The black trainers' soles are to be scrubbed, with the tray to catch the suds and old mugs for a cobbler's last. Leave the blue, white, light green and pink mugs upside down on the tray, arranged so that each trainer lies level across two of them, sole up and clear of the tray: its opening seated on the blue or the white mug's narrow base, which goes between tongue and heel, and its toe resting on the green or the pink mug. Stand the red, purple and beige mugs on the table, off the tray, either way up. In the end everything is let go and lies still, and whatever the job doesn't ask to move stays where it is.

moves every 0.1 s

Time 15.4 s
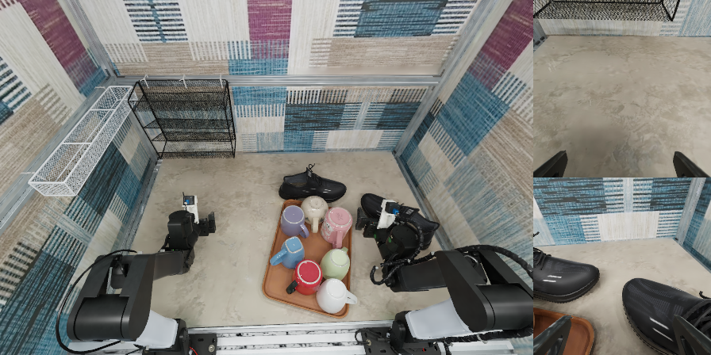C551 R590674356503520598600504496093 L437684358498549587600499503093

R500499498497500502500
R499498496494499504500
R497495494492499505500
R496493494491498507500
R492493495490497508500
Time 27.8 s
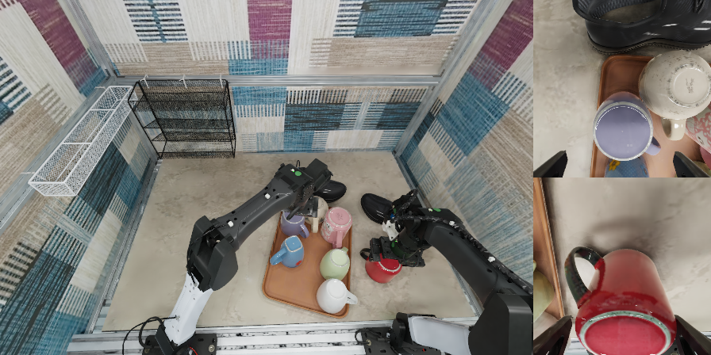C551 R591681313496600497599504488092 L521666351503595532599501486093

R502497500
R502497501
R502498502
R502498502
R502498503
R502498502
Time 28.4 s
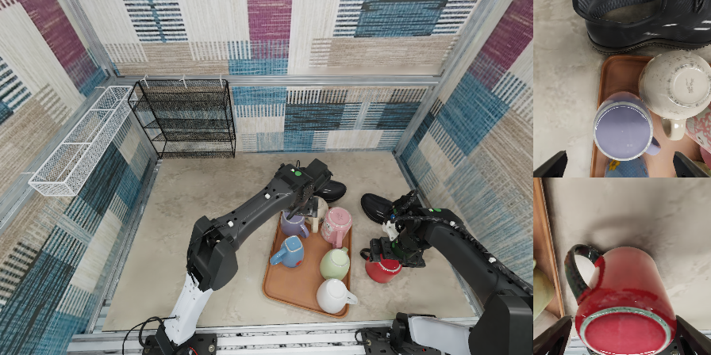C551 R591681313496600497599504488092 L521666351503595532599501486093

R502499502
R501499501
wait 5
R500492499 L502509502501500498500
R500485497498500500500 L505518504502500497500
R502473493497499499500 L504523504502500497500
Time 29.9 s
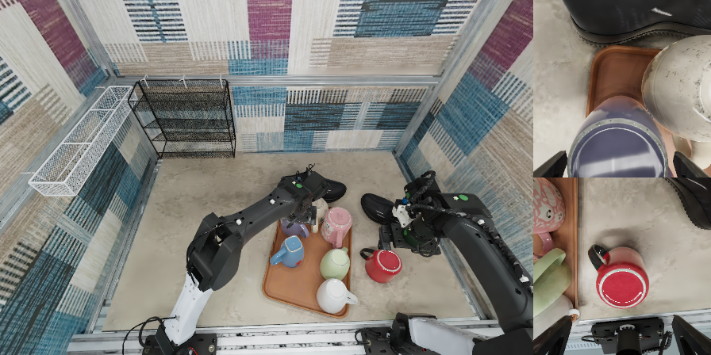C551 R592662315500600506600501490092 L522679352503595532599501486093

R500501495 L500502503
R500504496497499500500 L501497503
R500504499 L502491503
R499504499 L502491503
R499504500 L501491502
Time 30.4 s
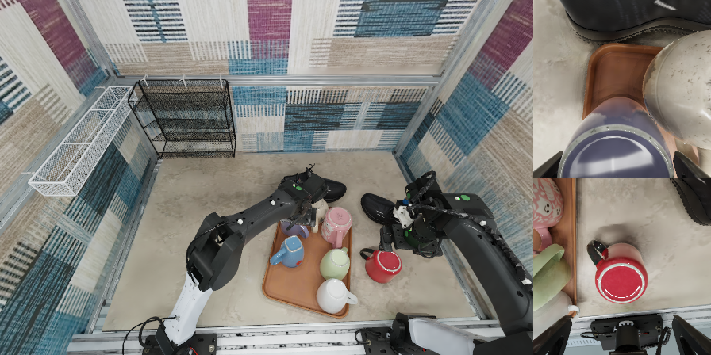C551 R592661314501600505600500490092 L522682352504595532599501486093

R500504500 L500491502
R500504499 L500491502
R500503499 L499492502
R499502499 L500493501501500499460
R499502499 L500495501500500500460
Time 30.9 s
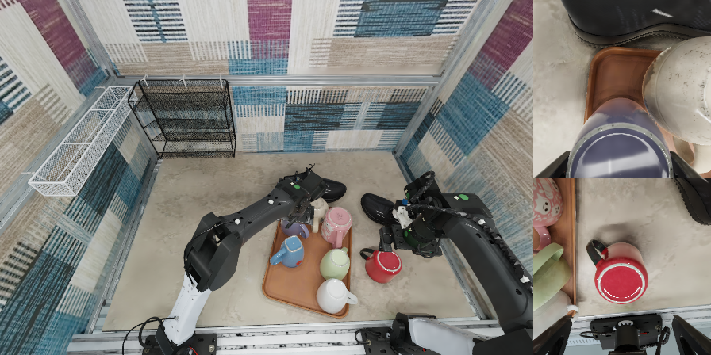C551 R592661314501600504600500491092 L522680352505594532599499486082

L501499500500500500460
L501499501500500501460
L501498501501500500460
L501498501
L502499501
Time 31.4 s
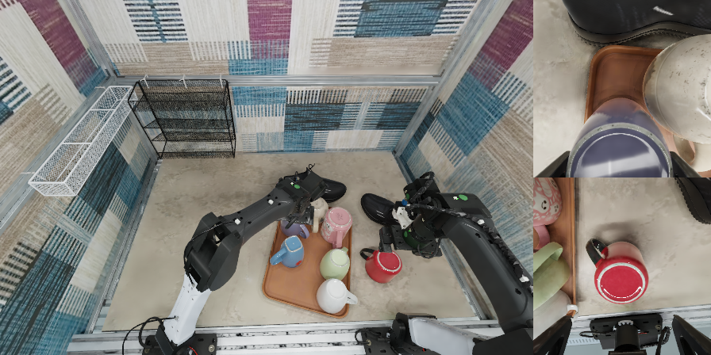C551 R592662314501600503600500491092 L522680352505595532599499486082

L501498502
L501499502
L501499502
L501499502
L501499502
L500499502
L501499502
L500499502
L501499502
L501499502
L501499502
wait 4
L499494499499500501490
L499487499
L498485498
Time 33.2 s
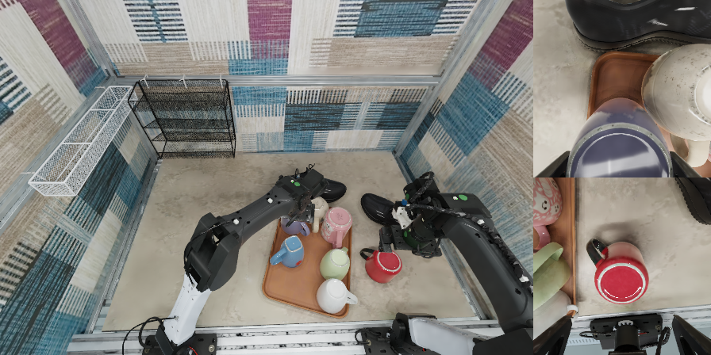C551 R592662314501600503600500491092 L522678353505594533599499486082

L497489497
L497493495497500502490
L497492495497500502490
L497492495497500502490
L497496495497500502490
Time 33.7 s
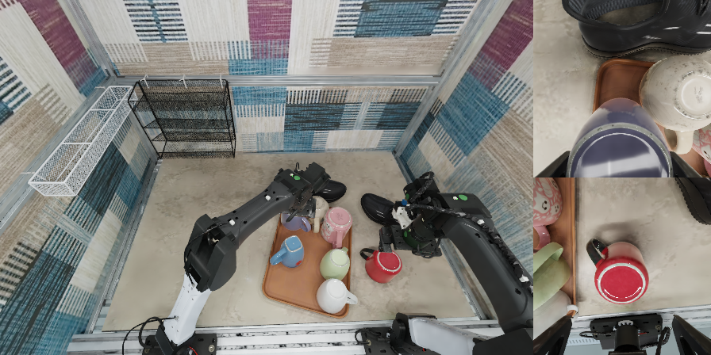C551 R592662314501600503600500491092 L522671353506594534599499486082

L497497495497500502490
L497498495497500502490
L497498495496500502490
L497498495496500502490
L496499495496500503490
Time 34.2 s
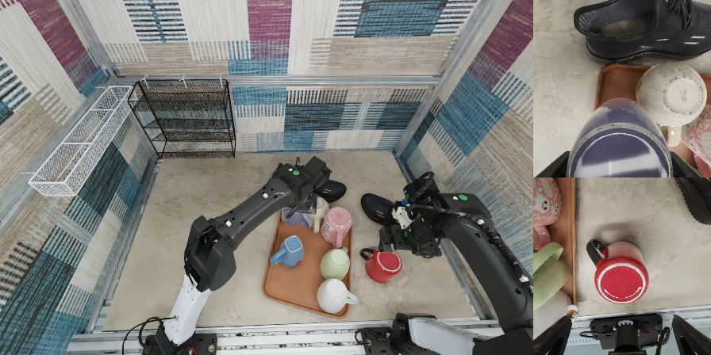C551 R592662314501600503600500491092 L522664354507593536599498486082

L496502493495500504490
L496505493494500504490
L495505493494500504490
L495505493494500504490
L495504492494500505490
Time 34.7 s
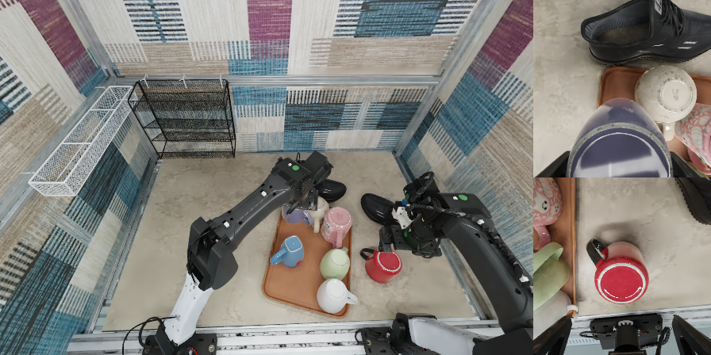C551 R592662314501600503600500491092 L522660353507593536599498486082

L494504491494500505490
L492504489493500506490
R490498511498493501500 L494503489492503505490
R479496521497486503500 L498501491493505504490
R464492538497477504500 L496502512496507500490
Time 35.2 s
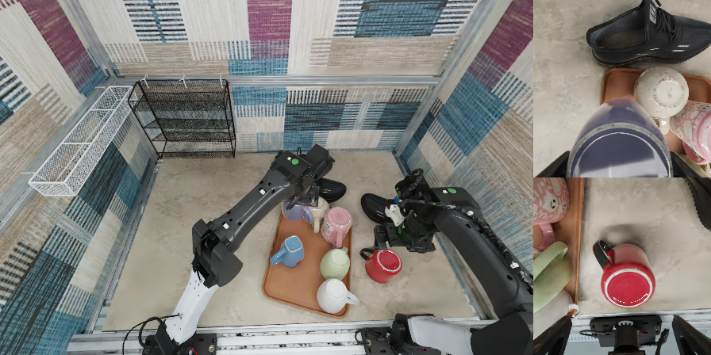C551 R588663317500600499600500500092 L522653353508593536599498485082

R455487549499472506500 L492505531499509497490
R449485555502470506500 L473518550500507497490
R447486555503470505500 L456528564501504498490
R447487553505471504500 L445541561500502500490
R446488553506471504500 L444542553500501500490
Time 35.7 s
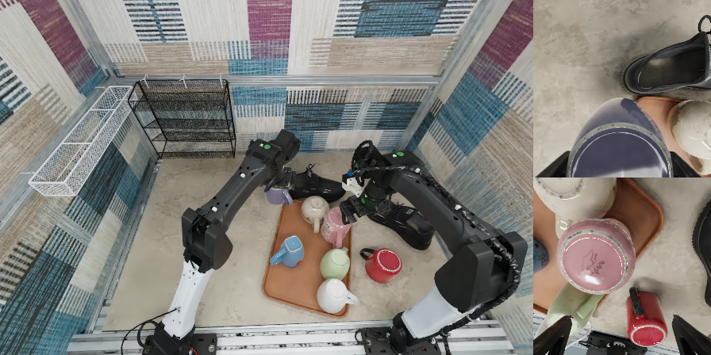C551 R567660341495600502593504538092 L503662374507593536599498486082

R446491553508473503500 L457540535499501499490
R446494554510474503500 L468532523500501498490
R450501549511478503500 L487525509500503497490
R456506545512481503500 L497520500499504497490
R473515528508488502500 L502513494499504497490
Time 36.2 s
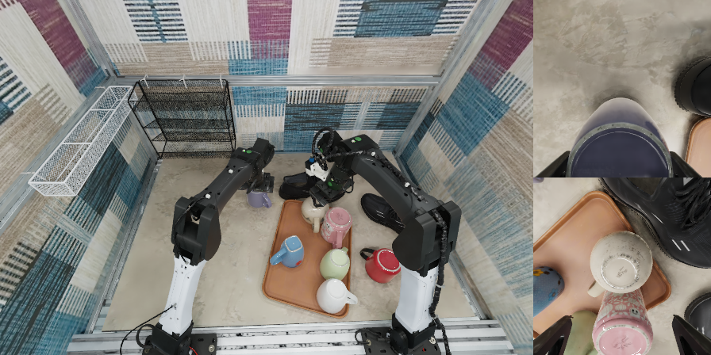C551 R547661359491599509578501562092 L489678381502595531599501489082

R485520516504493501500 L503509491498503497490
R494513508502496501500 L503502492499503497490
R497508505 L504495494499502496490
R498503505 L504495494499502497490
R498501504 L504495493499502497490
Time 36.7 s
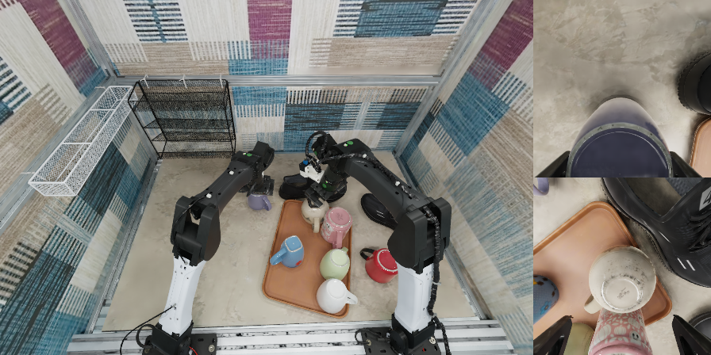C551 R544666362490599511575500567092 L489681380503595531599501488082

R499501503 L504495493499502497490
R499501502 L503495494499502497490
R499501502 L503495494499502497490
L502495496
L501497498500501499514
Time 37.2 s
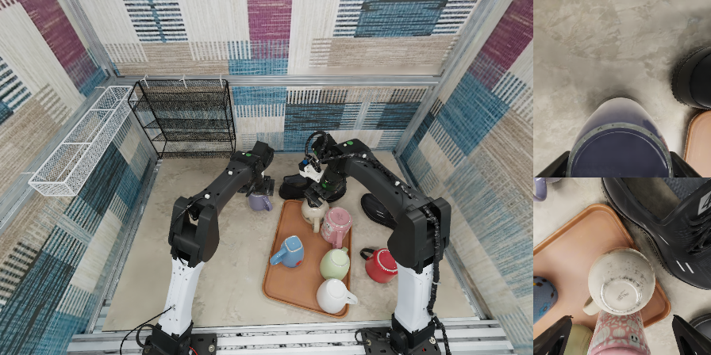C551 R544666363490599512574500567092 L490679379506595530599498486082

L501499499500500500512
L500502499500500500511
L499506498
L498511497497500502500
L498513496496500502500
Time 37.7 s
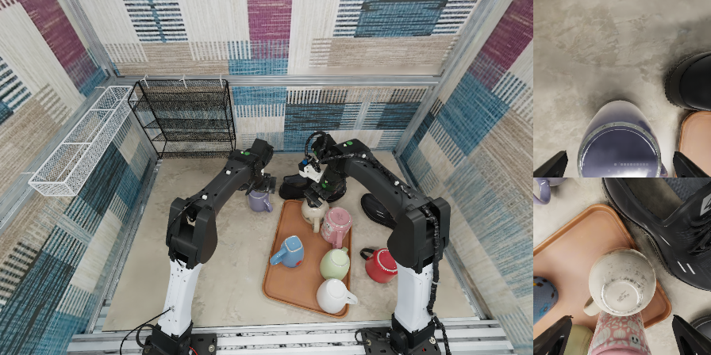C551 R543667363489599511574500568092 L490676380508594533599497486092

L498512497496500502500
L498512497497500502500
L498511497497500502500
L499511498497500502500
L498510498497500501500
L499509499
